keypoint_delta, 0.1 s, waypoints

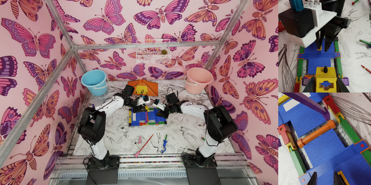R 133 804 436, -59 79 16, 44 16 88, 21. L 34 719 431, 80 60 -1, 1 -3 -100, 28. Camera 872, -1 78 63, 100 2 0

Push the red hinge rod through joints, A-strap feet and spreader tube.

R516513508483483490469481486 L510516506501502527499498497
